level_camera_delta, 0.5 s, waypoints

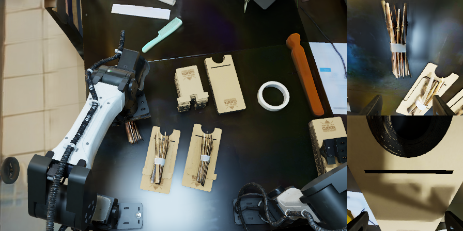R 477 846 192, 0 98 19, -99 2 -11, 93. L -118 798 278, 1 100 4, 96 -2 27, 57. Camera 918, 0 94 33, 100 0 0

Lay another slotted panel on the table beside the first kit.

R499504499501500500501 L474545525496493500501
